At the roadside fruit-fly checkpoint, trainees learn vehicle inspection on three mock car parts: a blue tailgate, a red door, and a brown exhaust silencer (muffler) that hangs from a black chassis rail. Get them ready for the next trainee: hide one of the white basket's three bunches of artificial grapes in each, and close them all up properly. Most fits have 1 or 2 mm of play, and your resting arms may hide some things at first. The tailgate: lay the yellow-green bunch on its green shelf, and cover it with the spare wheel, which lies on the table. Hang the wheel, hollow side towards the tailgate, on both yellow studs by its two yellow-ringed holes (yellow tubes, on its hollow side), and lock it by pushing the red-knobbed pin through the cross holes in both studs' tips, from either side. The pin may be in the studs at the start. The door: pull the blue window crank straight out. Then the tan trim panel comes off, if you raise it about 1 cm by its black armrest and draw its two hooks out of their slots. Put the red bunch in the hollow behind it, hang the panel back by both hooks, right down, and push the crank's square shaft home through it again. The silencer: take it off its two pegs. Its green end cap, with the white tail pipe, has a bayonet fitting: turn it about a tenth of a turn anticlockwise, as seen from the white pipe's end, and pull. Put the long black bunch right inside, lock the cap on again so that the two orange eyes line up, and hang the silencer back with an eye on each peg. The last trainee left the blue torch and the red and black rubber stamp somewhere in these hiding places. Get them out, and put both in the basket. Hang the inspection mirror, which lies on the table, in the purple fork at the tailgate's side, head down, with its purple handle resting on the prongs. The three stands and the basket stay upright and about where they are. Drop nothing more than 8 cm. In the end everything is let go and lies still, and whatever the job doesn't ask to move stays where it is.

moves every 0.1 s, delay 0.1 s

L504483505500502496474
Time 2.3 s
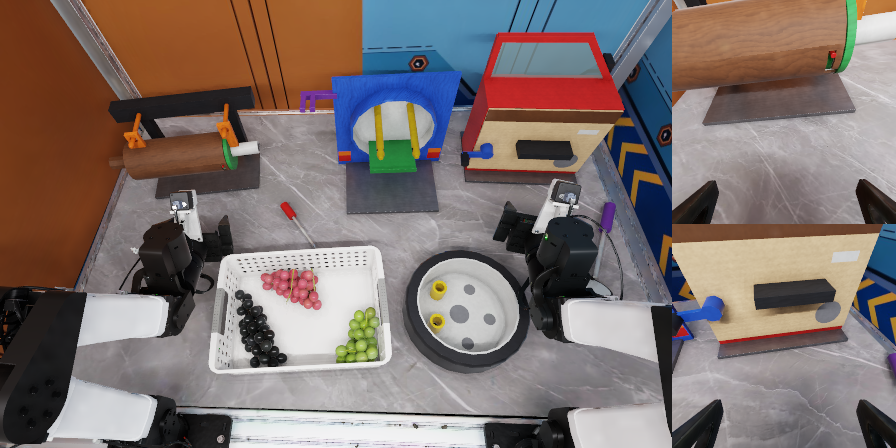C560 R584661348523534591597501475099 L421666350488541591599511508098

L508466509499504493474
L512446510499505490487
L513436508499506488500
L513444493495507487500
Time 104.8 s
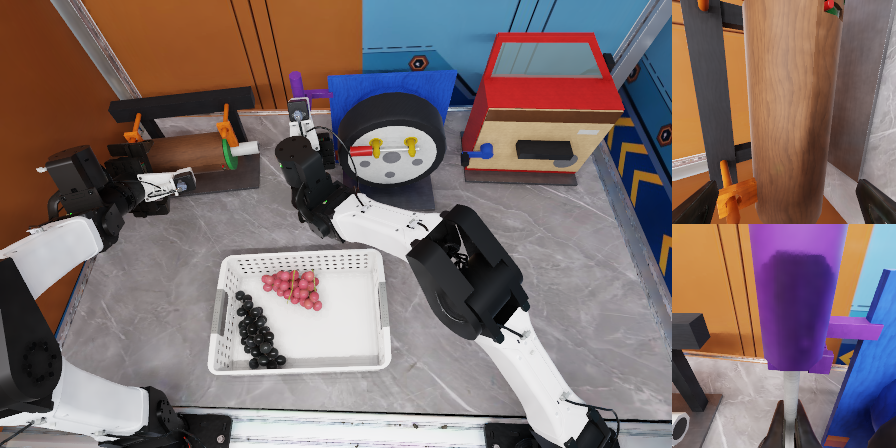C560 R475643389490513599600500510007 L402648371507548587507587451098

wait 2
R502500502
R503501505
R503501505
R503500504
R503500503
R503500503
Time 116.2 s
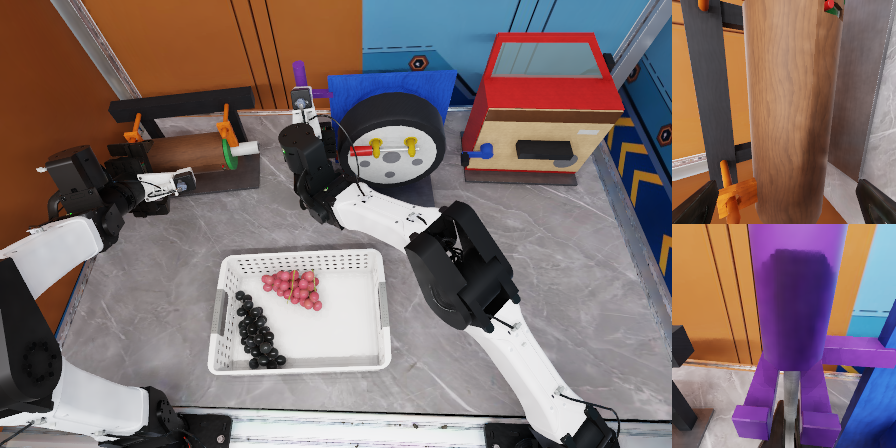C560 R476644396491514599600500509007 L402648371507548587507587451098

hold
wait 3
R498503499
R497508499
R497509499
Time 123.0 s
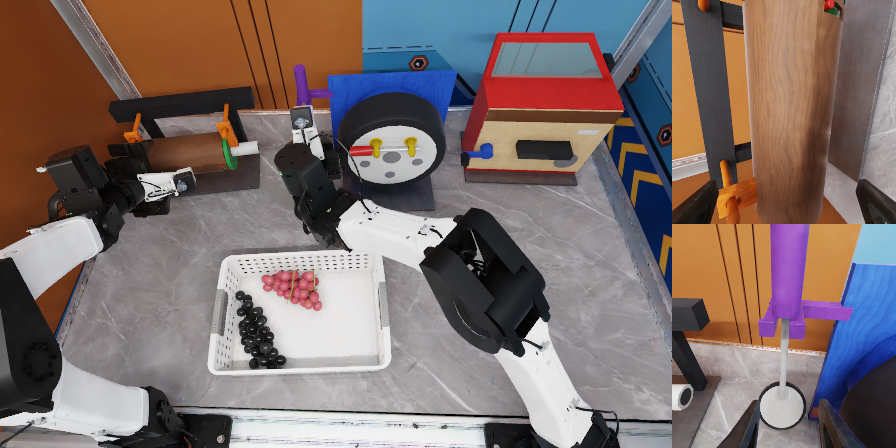C560 R479639381492519598600497508044 L402648371507548587507587451098

R564412483497508503500
R581449491493508498500
R592481499489508494500
R596506500486507492500
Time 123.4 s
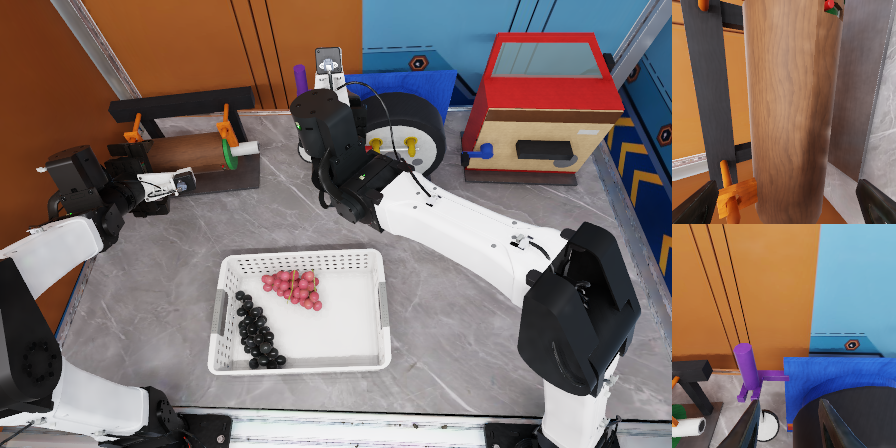C560 R499610376499520598600501501044 L402648371507548587507587451098

R590514496485505493500
R584513486486503495500
R580508481487502497500
R578508475488502499500
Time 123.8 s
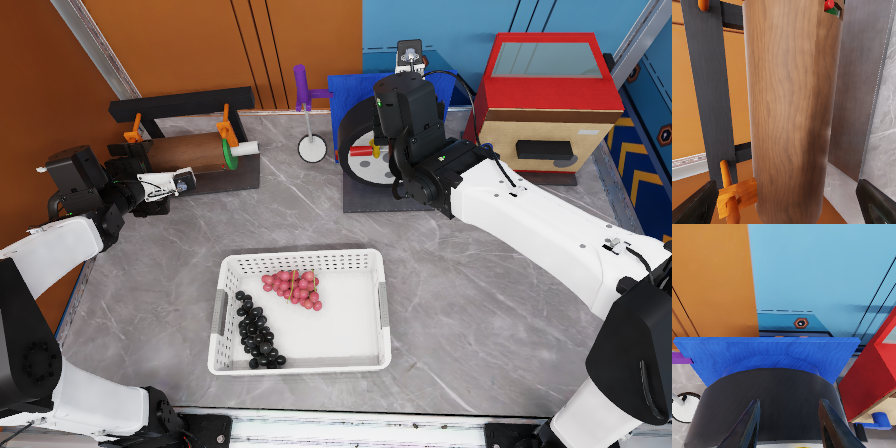C560 R528618375508536593600493494044 L402648371507548587507587451098

R576511472489502500500
R572519465487502500500
R568525461486502500500
R553531466486501502500
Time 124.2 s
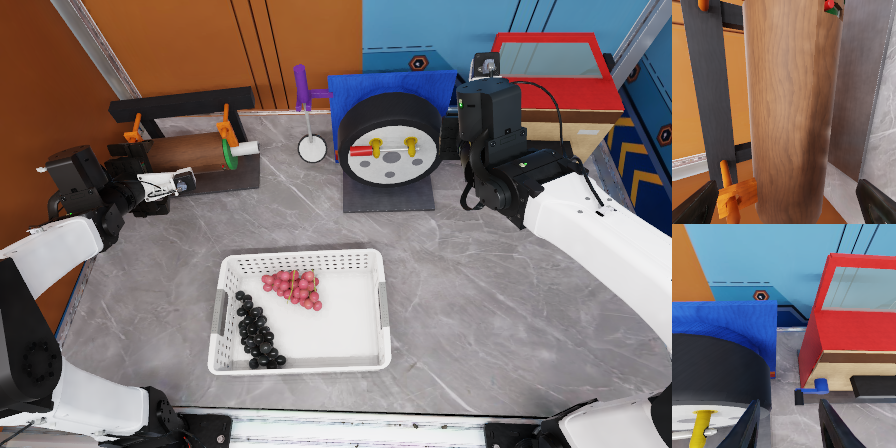C560 R550623368513546588599493489044 L402648371507548587507587451098

R541537472487500503500
R516544492489497505500
R498550508490496505500
R481553524493495506500
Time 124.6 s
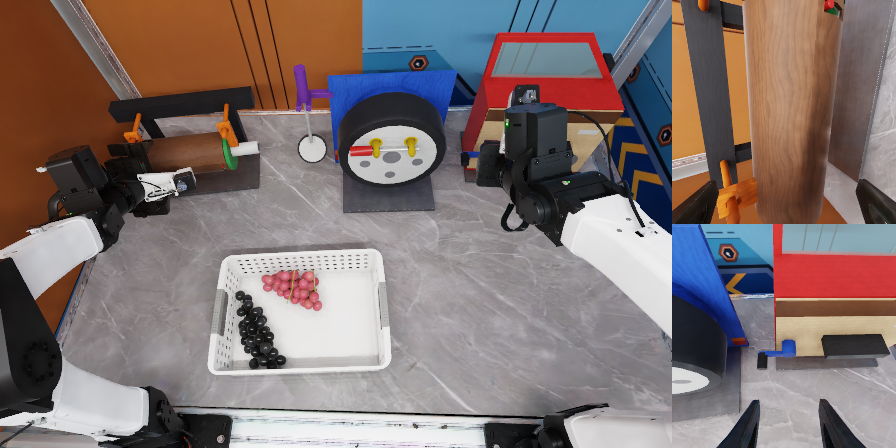C560 R562638362513560579599495488044 L402648371507548587507587451098

R474559533495495507500
R480534525499497506500
R487504517505499505500
R492479512509500505500
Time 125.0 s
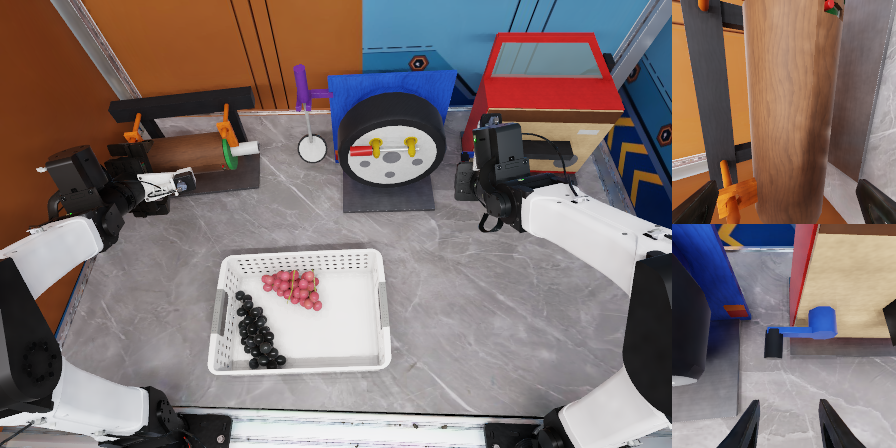C560 R558659367509571570600496492044 L402648371507548587507587451098

R494473511510500504500
R496477508508500503500
R497479506507500502500
R497481505506500502500
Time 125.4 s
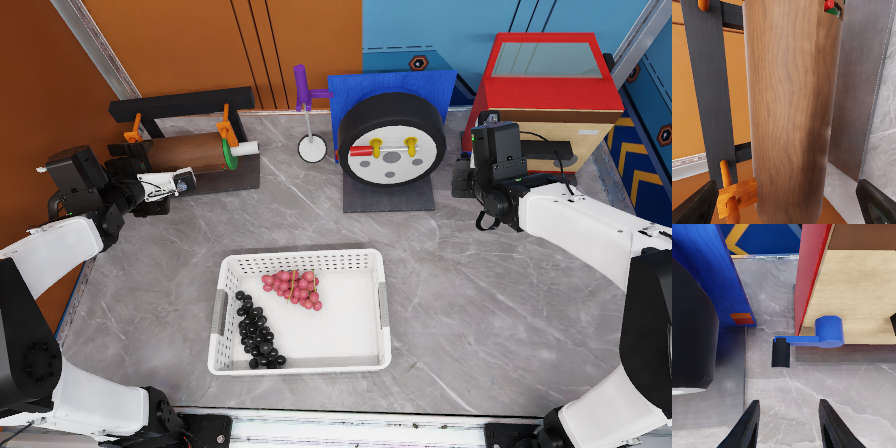C560 R557657369507568573600498492044 L402648371507548587507587451098

R498484503504500502500
R499488502503500501500
R500495500
hold
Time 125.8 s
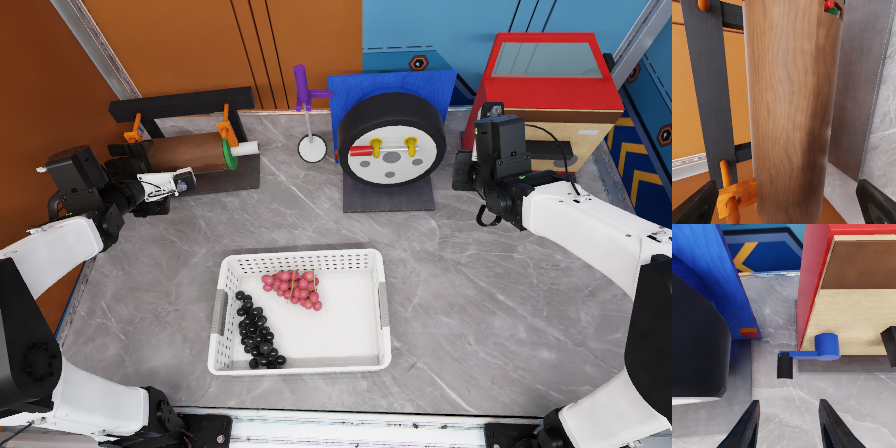C560 R556653370506564576600500492044 L402648371507548587507587451098

R501504498
R501504498
R500504498
R501504498
R500504498
R501504498
R501504498
R501504499
R501504499
R501504499
R501504499
R501504499
R501504499
R501504499
R501512508
R501519517
R501525525
R499522531
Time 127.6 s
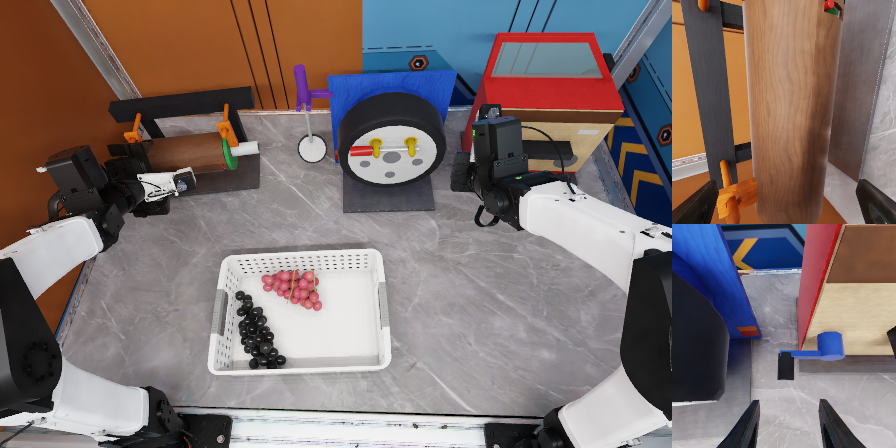C560 R556659372506567574600499492044 L402648371507548587507587451098

R499506527504499501500
R500493521506499502500
R501488515506499501500
R501489513505499501500
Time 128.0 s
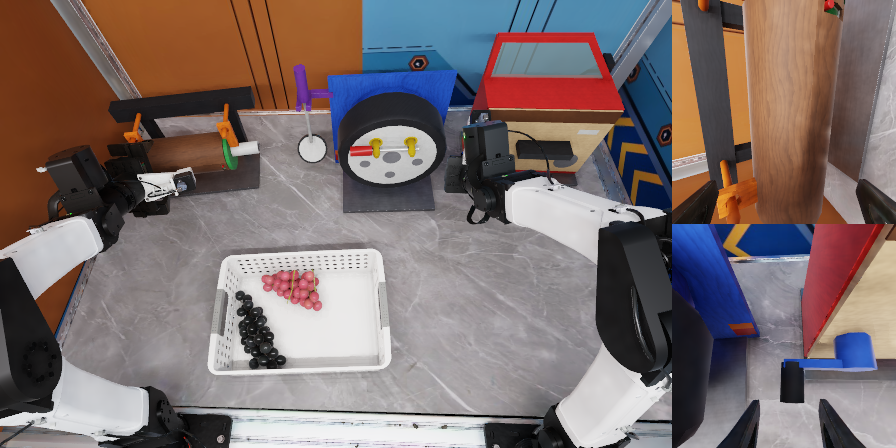C560 R555663375506567574600500492044 L402648371507548587507587451098

R501491511504499501500
R502491511503499501500
R502493509
R501497506
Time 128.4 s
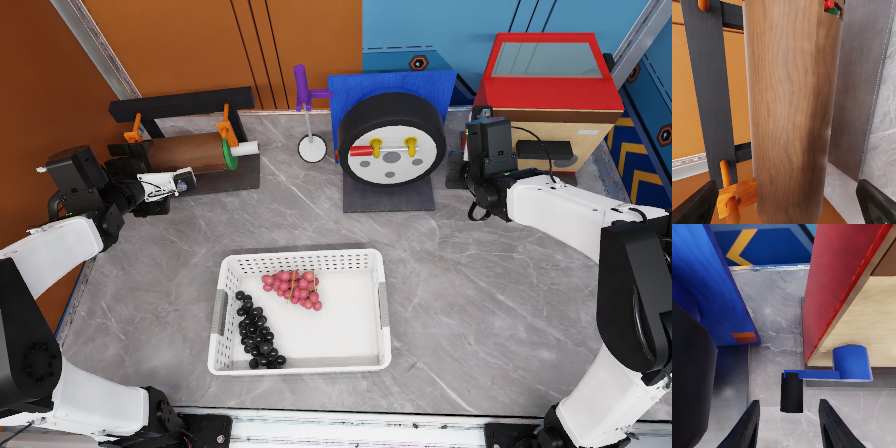C560 R556660378505565576600501493044 L402648371507548587507587451098

R500502502
R499505499
R500503499499500499460
R500501499500501500460
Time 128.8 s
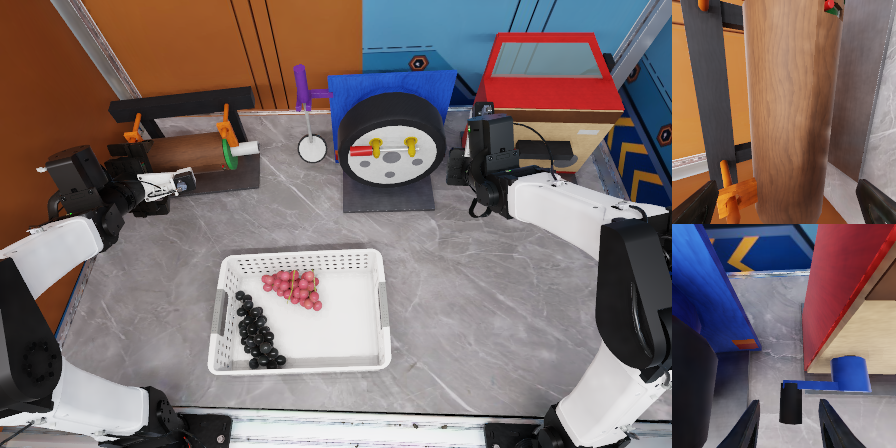C560 R556661379504565576600501493023 L402648371507548587507587451098

R500500499500501500478
R500500499500501500486
R500500499500501500486
R500500499500500500486
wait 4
R499499497
R498498495
R498497493501500500490
R500497490
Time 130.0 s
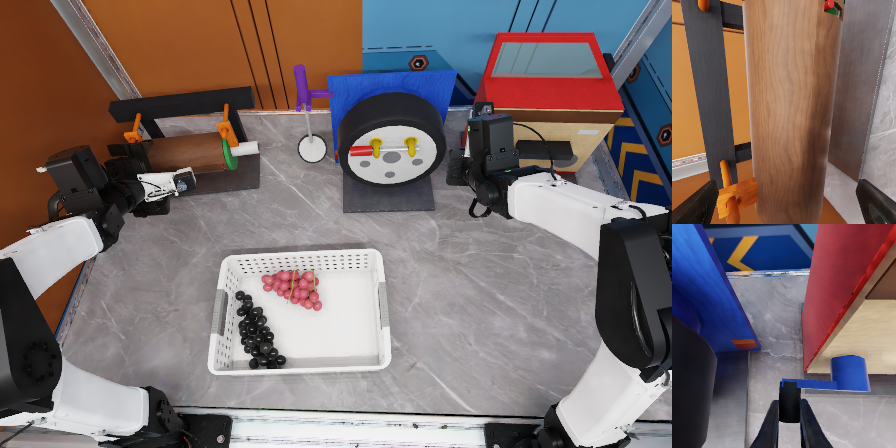C560 R556661379505564576600501493016 L402648371507548587507587451098

R500497487
R500497486
R500500500500500500490
R500500500
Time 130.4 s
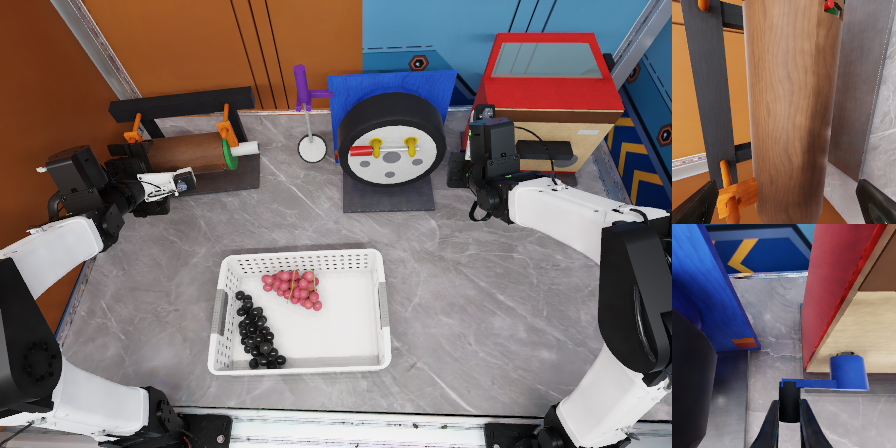C560 R556661378505563577600501493016 L402648371507548587507587451098

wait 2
R499499498
R499498495
R499497492
R499497492
R499497489
R499497486
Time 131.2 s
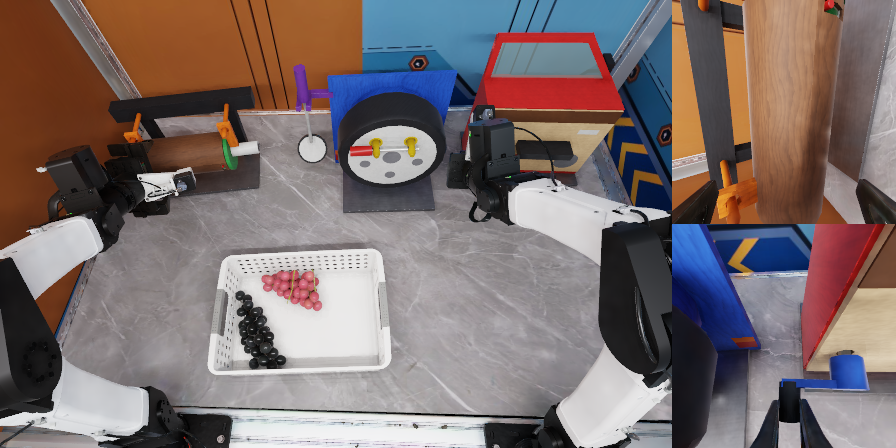C560 R556661377505563578600501493016 L402648371507548587507587451098

R499497485
R498497485
R498496485
R498496486
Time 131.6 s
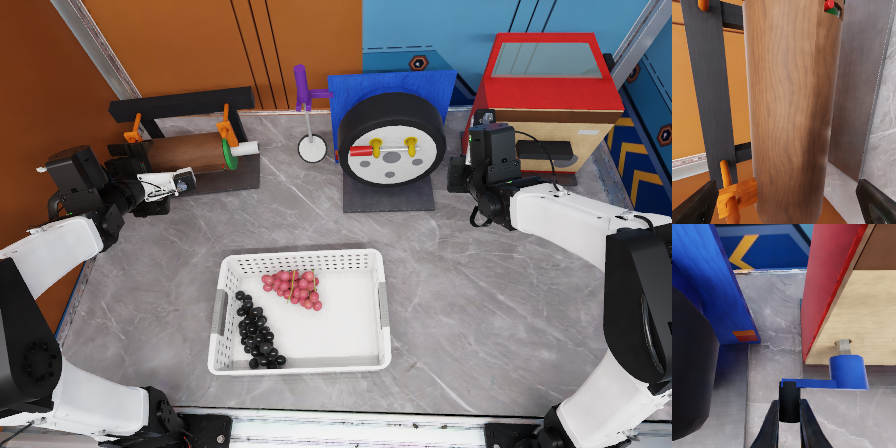C560 R556661374505563577600500493016 L402648371507548587507587451098

R498496486499501501490
R499497486
R499496486
R499496488
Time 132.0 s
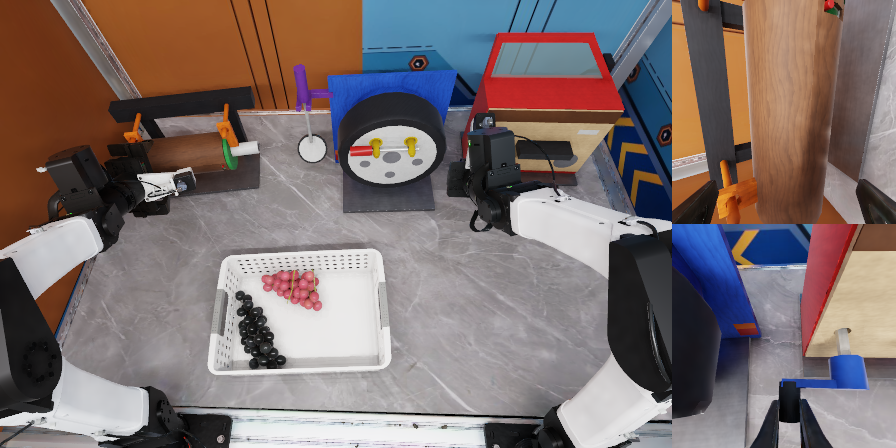C560 R556661372505564577600500493016 L402648371507548587507587451098

R499496491
R500495493
R500493494
R500493494
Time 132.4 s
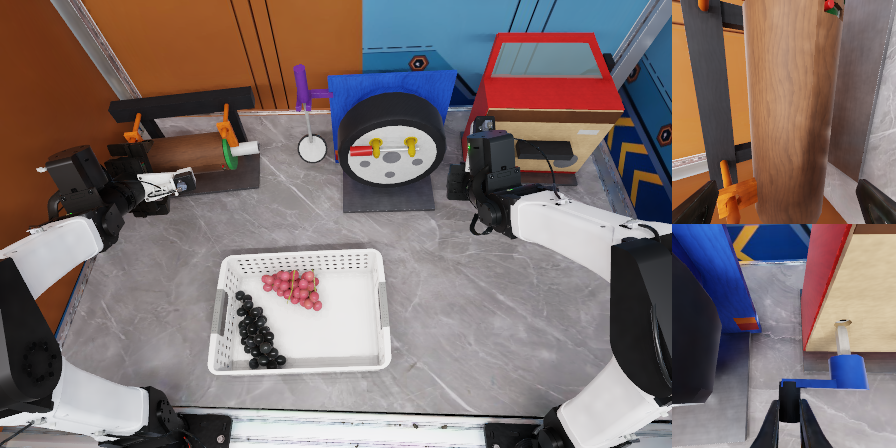C560 R556662371505565576600500493016 L402648371507548587507587451098

R499493496
R499495498
hold
R501502499
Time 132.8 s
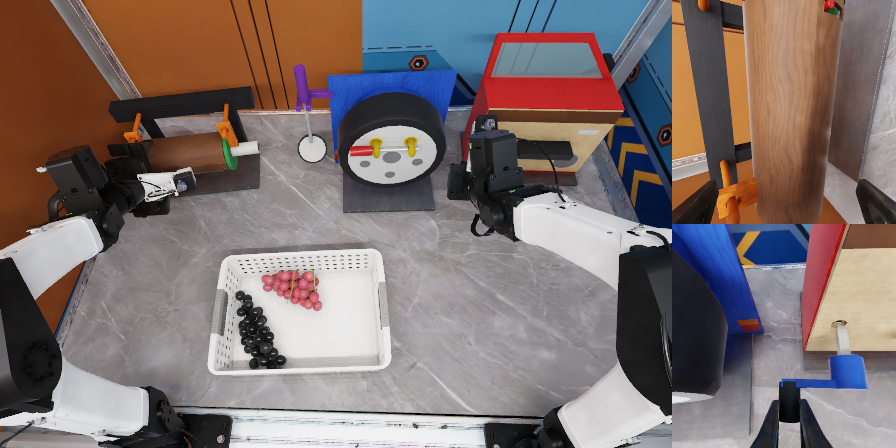C560 R555660370505563577600501493016 L402648371507548587507587451098

R501502499
hold
hold
hold
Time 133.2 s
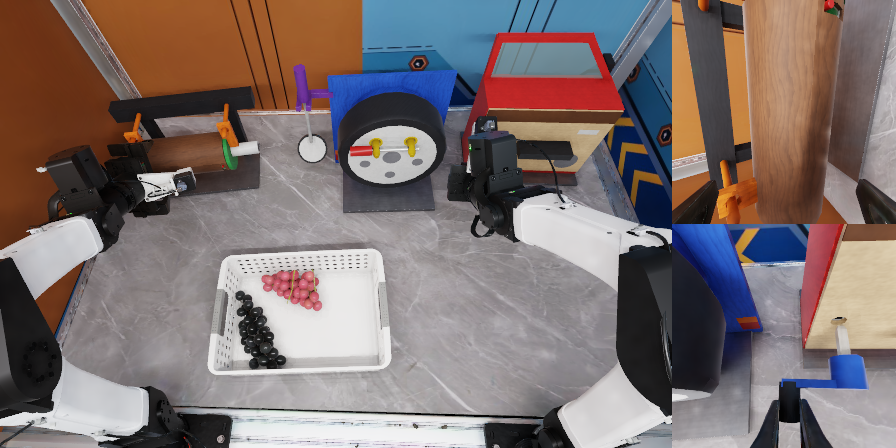C560 R555660370505564577600501493016 L402648371507548587507587451098

R503504489499502499490
R506507477498504499490
R519513474497513498490
R531514480498521498490
R544518484499530496490
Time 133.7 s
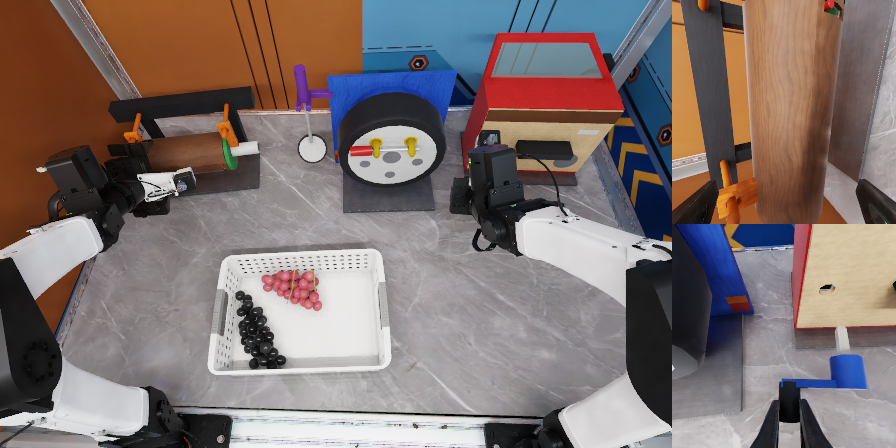C560 R559664362512566574599499484016 L402648371507548587507587451098

R553523481499536494490
R550526480500533493490
R544528481500529493490
R532533486499520494490
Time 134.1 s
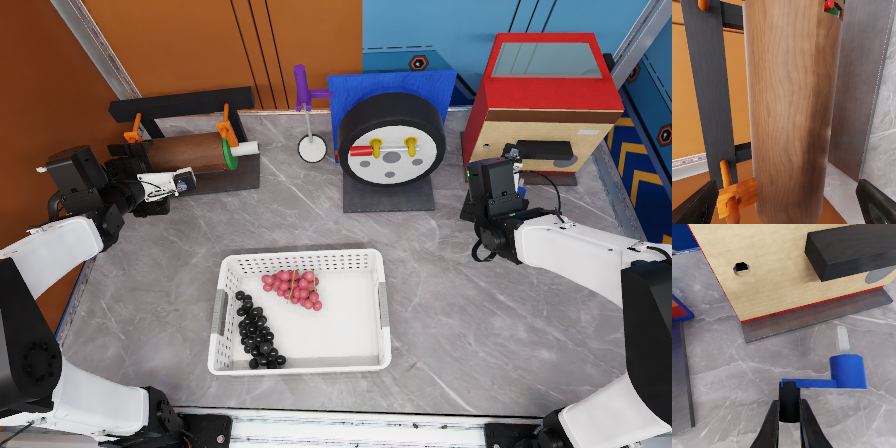C560 R571669356536565567590495456016 L402648371507548587507587451098

R522532492500514496490
R514529498501509498490
R510527501501506498490
R508519503501504499490
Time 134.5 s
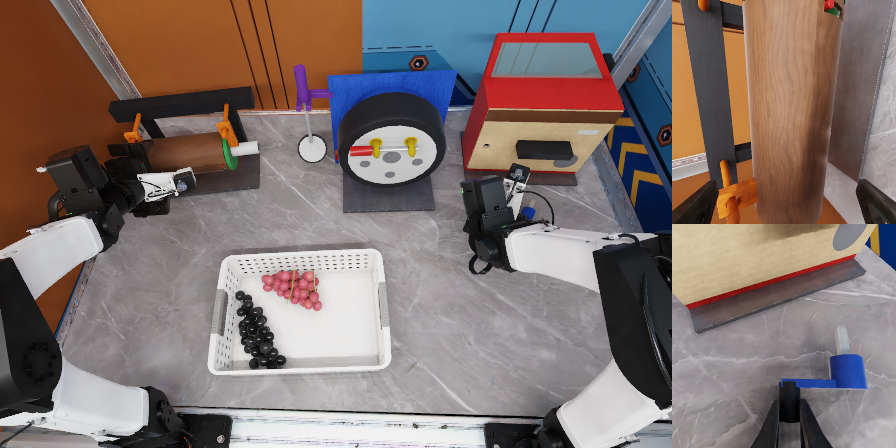C560 R574676354544565562585492449016 L402648371507548587507587451098

R507513502501503499490
R507508502501503499490
R507507501500503498490
R507508500499503498490
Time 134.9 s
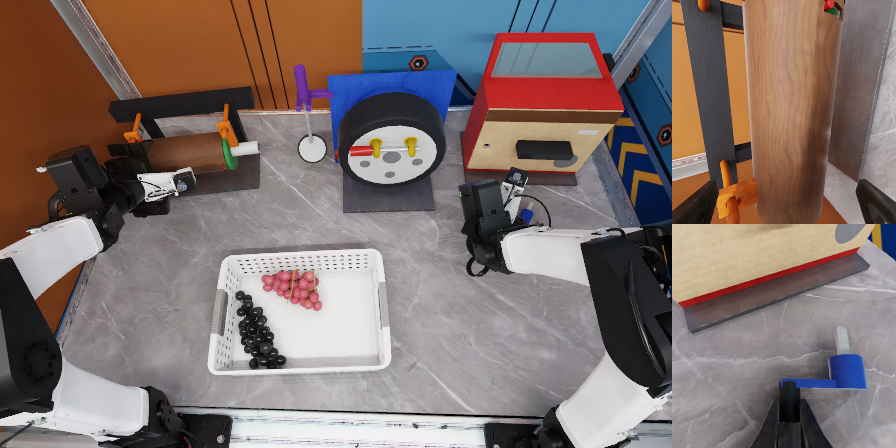C560 R574678354544564563585493448016 L402648371507548587507587451098

R507509499499502498490
R506508499
R504504500
R502501500500501499524
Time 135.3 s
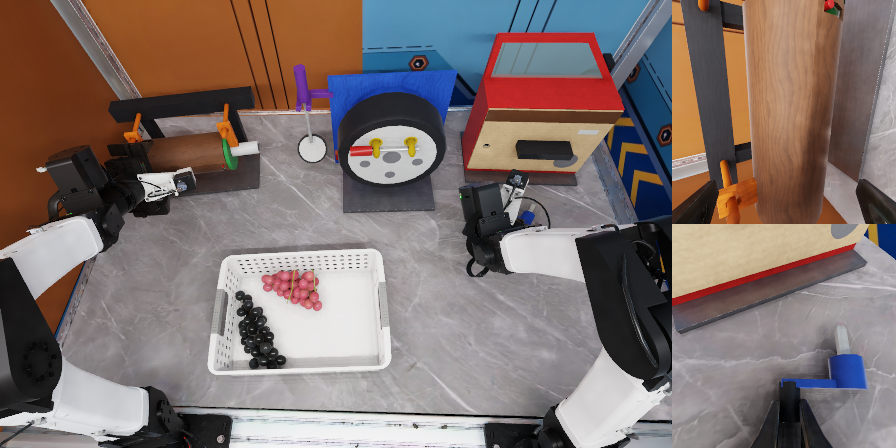C560 R576680354546564562584492446016 L402648371507548587507587451098

R500500500500500500524
R500500500500500500519
hold
hold
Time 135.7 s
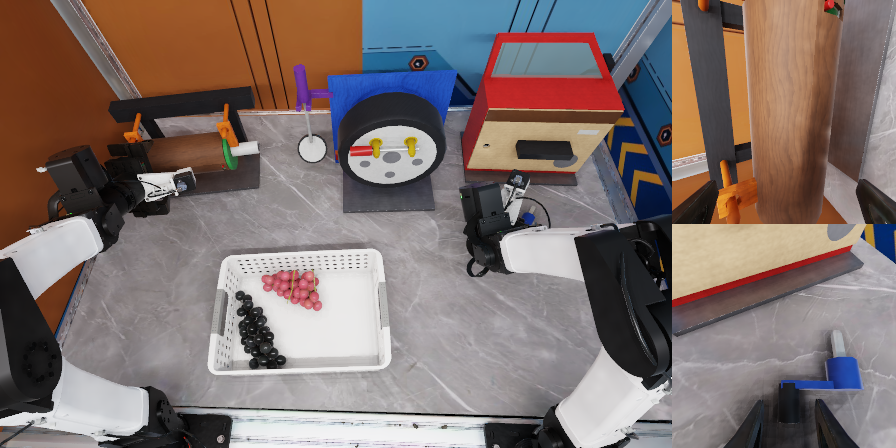C560 R576680354547563562583492445038 L402648371507548587507587451098

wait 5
R491488490501500501500
R482474479502501502500
R483466483510506506500
R486461492519511510500
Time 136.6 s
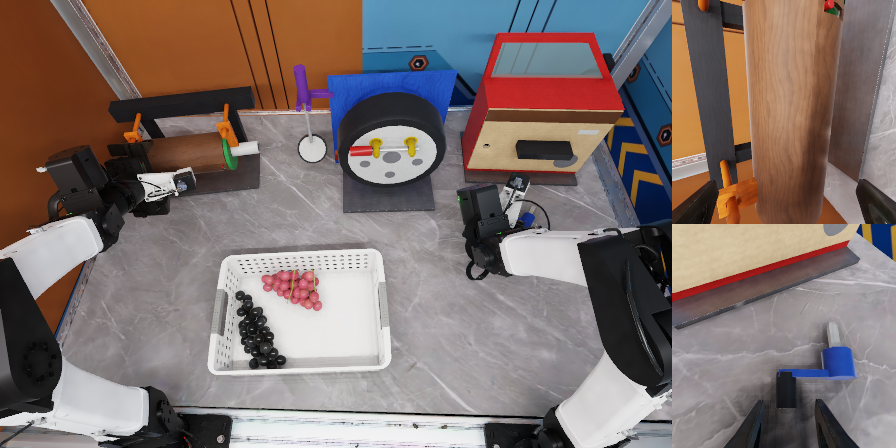C560 R574678352546563562583493445038 L402648371507548587507587451098

R499465504526517515500
R507470510529519518500
R509466517534520521500
R507460522538519523500
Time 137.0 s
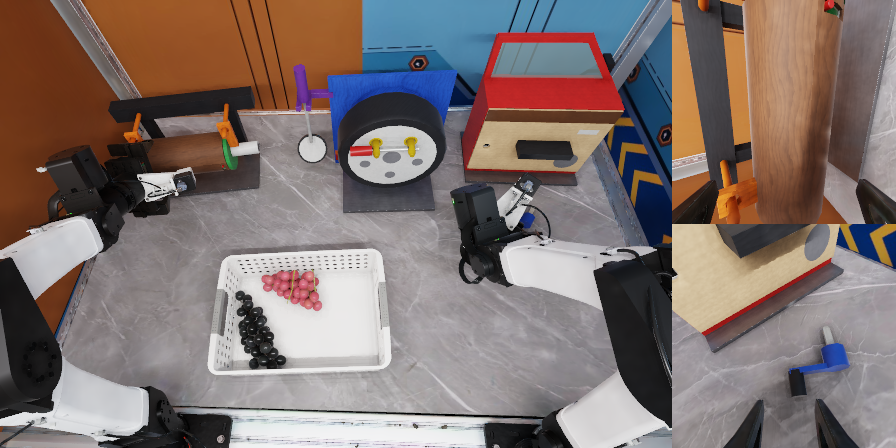C560 R572670352548554569573519434038 L402648371507548587507587451098

R509459525540519525500
R510461526541519525500
R511466528541518526500
R512473528540517525500
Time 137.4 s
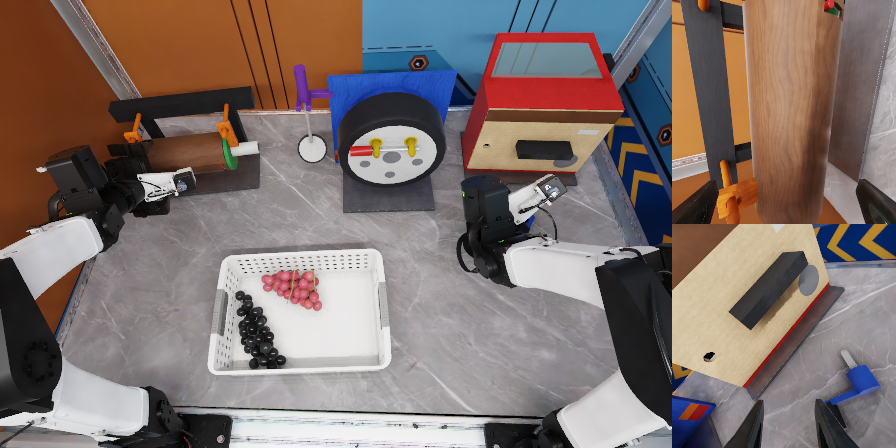C560 R575661360551538577552557437038 L402648371507548587507587451098

R514479529540515525500
R514479531541514526500
R515478531543513526500
R515477531545512526500
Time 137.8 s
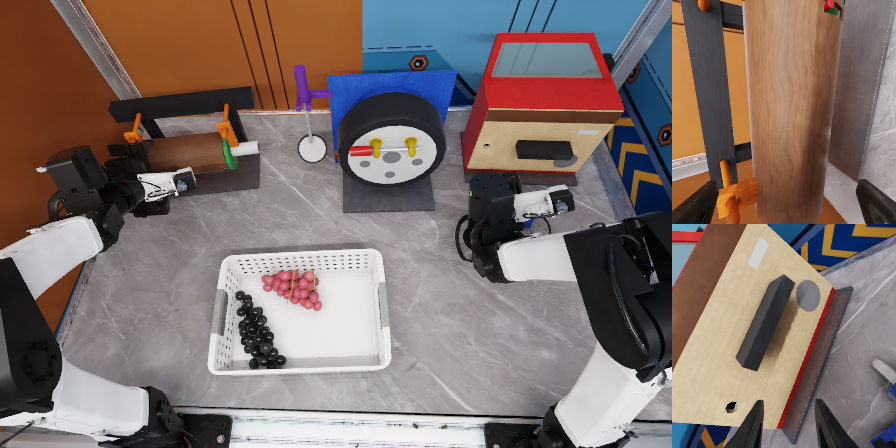C560 R580662367557524579528584454038 L402648371507548587507587451098

R517478526546511526500
R518479521546510525500
R512479513535506518500
R506477508525503512500
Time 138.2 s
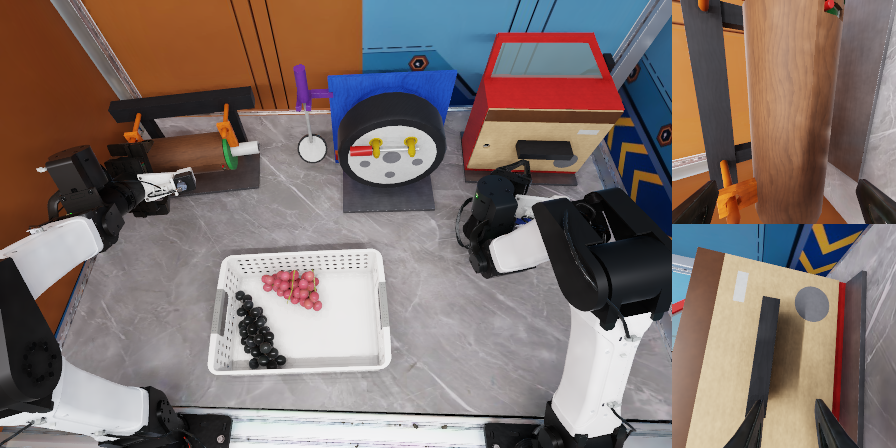C560 R585662373562510578507598482038 L402648371507548587507587451098

R500478504516501507500
R499483504510500504500
R498488504506499502500
R498490504504499501500
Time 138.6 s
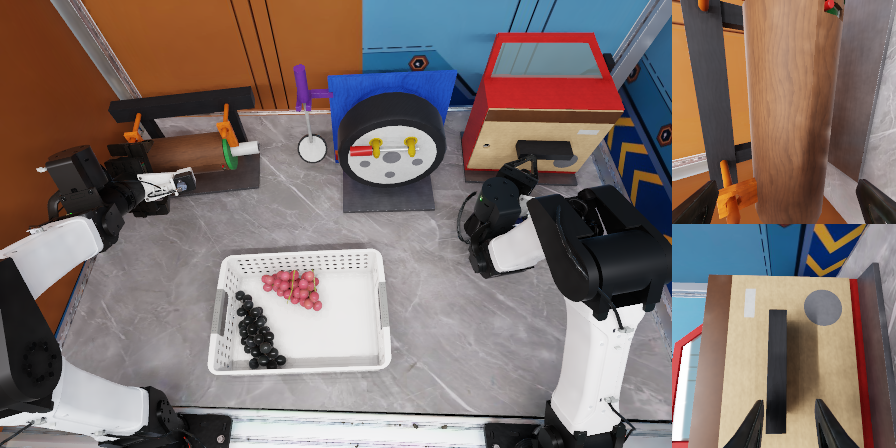C560 R587658374564503577500600497038 L402648371507548587507587451098

R498492504503499500500
R498495503
R498497502
R499500501
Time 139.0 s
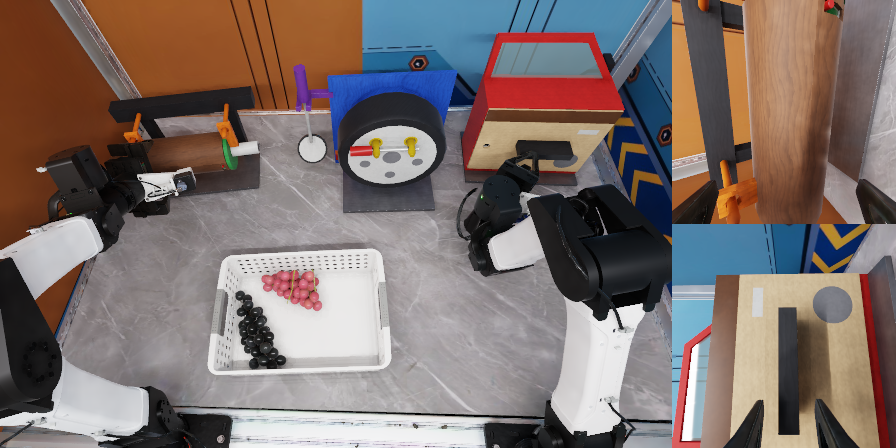C560 R587656375564500577499600501038 L402648371507548587507587451098

hold
hold
R506502508
R512504516498499499500
R517503523
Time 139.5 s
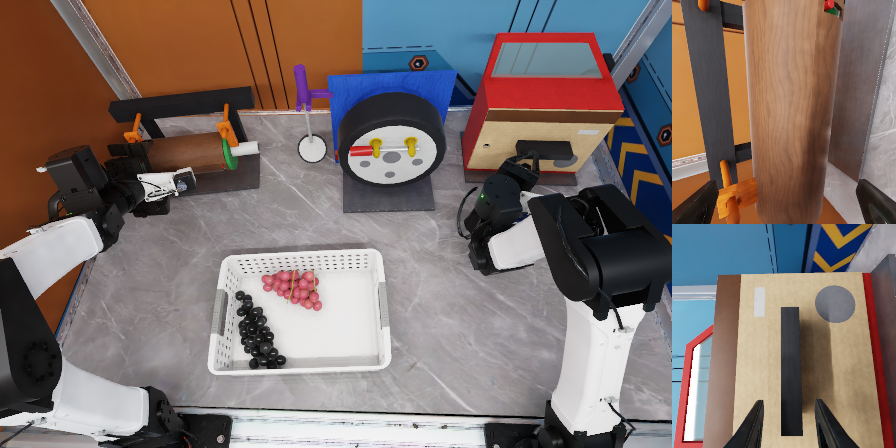C560 R588655377564499577498600503038 L402648371507548587507587451098

R519506525496498498500
R510510517495497498500
R503511510495497498500
R498511504495497498500
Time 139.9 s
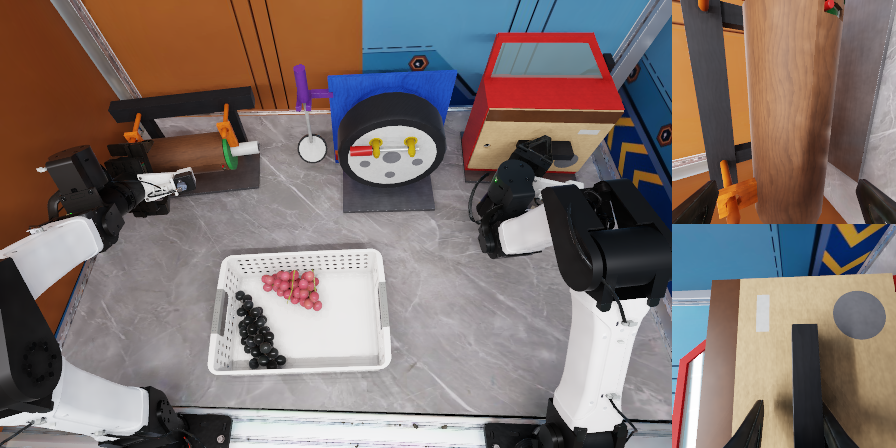C560 R593654382564498577499600503038 L402648371507548587507587451098

R497510502496498499500
R498510502496499499500
R498510501496499499500
R498509501496499499500
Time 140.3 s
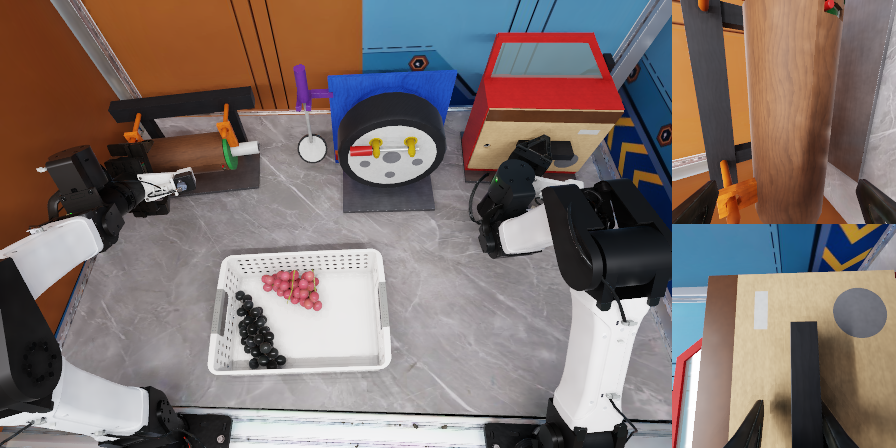C560 R593654382563499578499600502038 L402648371507548587507587451098

R499506501
R499503500
hold
R500501500500500500462
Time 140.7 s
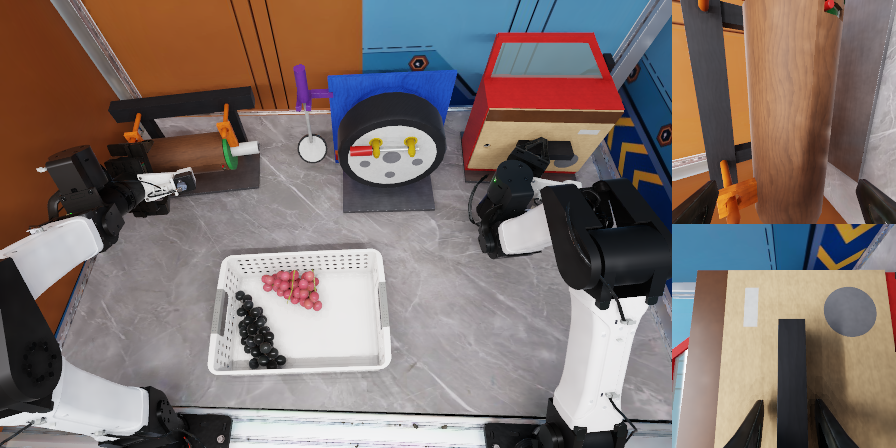C560 R593656383562501578500600499038 L402648371507548587507587451098

R500500500500500500462
R500500500500500500485
R500500500500500500485
R500500500500500500485
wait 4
R500497499
R500493499
R499490499499500500490
R498486499
R498487499
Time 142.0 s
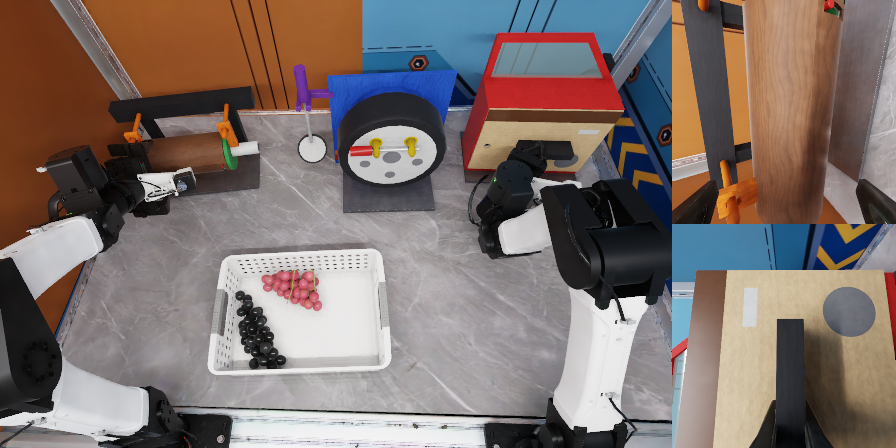C560 R593656383562501578500600499016 L402648371507548587507587451098

R499487498
R500487498
R501487498
R501487498
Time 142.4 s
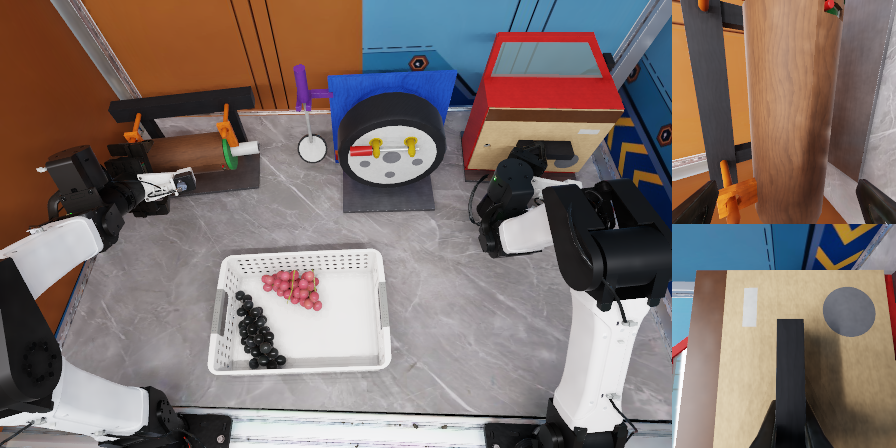C560 R593656383563502578500600498016 L402648371507548587507587451098

R501487498
R501487499
R501488499
R500489500
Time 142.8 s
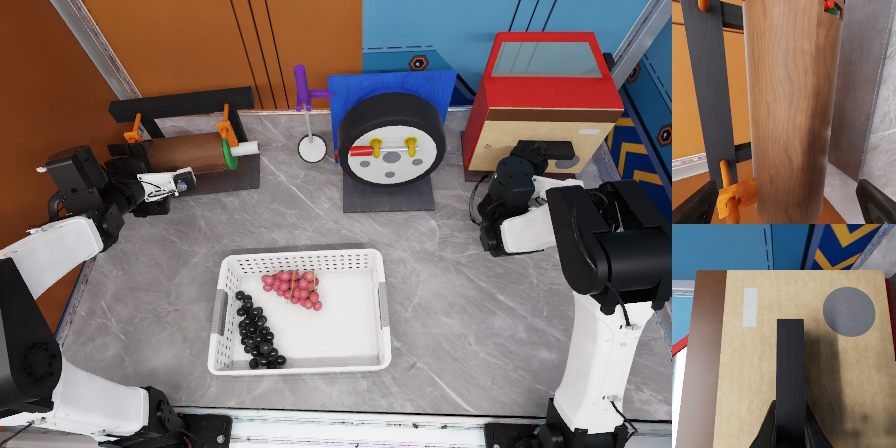C560 R593656382563504578500600494016 L402648371507548587507587451098

R500489500504500501490
R500491500503500501490
R500494500503500501490
R500496500
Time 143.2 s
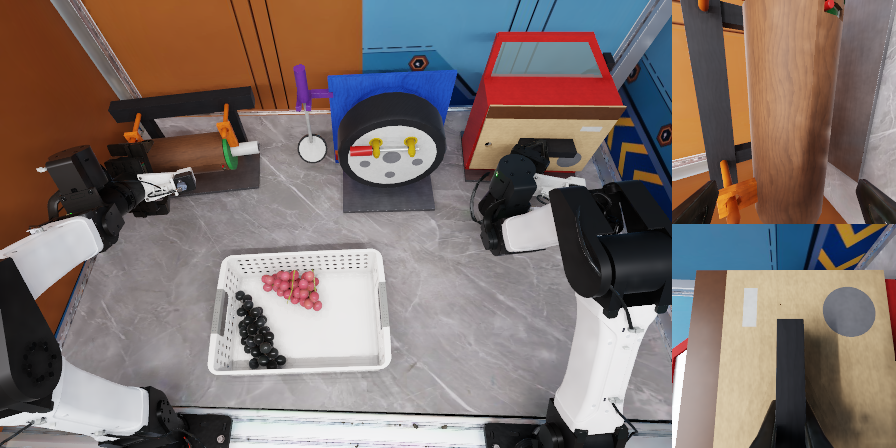C560 R593654382563503578501600495016 L402648371507548587507587451098

R500497500
hold
hold
R500499499501500501490
